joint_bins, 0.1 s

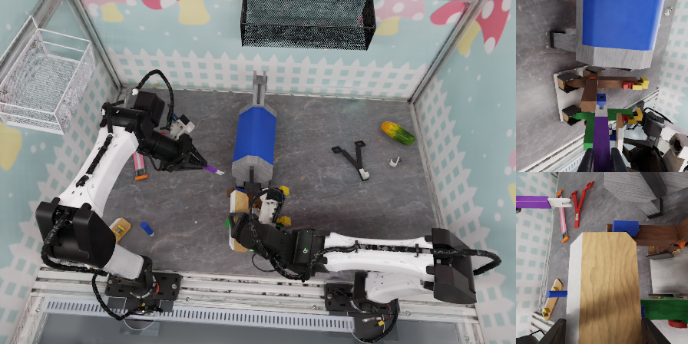R joints 81 74 49 -16 31 79, 145 35 180, 61 55 -57, 5 -74 -67, 56. L joints -7 86 82 -75 44 -15, 271 151 230, 4 -70 -71, 4 -71 70, 12. Camera -145 -12 944, 49 2 -87, 6 -100 1

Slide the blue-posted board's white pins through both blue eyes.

128 128 125 130 127 128 41 128 128 128 128 128 128 0
